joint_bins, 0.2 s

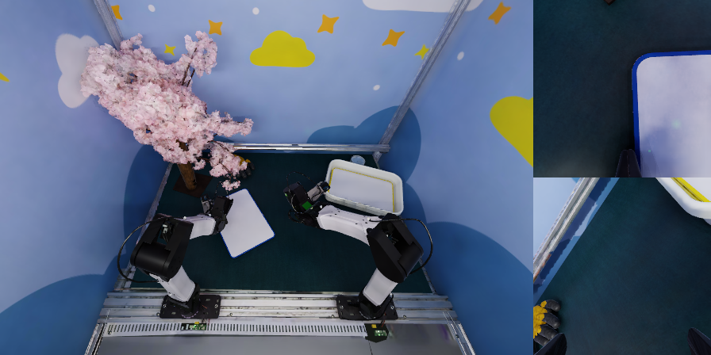R joints 40 100 61 -6 39 80, 403 -101 129, 82 -12 -55, -51 -60 -62, 87. L joints -17 95 38 -5 -28 -37, 342 289 15, 54 34 -77, 47 -88 -6, 0. Camera -126 55 888, 63 -1 -78, 0 -100 1

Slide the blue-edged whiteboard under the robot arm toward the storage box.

128 128 128 128 128 128 232 128 128 129 127 127 128 0
